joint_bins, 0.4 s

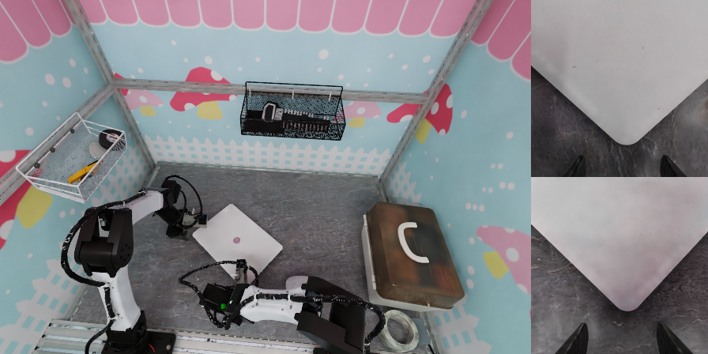R joints 75 107 62 -33 27 66, 165 24 27, 49 5 -87, 11 -99 0, 55. L joints 1 114 77 -50 15 85, 368 268 27, 4 -24 -97, -99 -11 -1, 55. Camera -74 -62 874, 67 4 -74, 8 -100 1

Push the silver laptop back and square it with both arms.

124 137 126 134 128 124 140 124 132 121 136 128 124 140
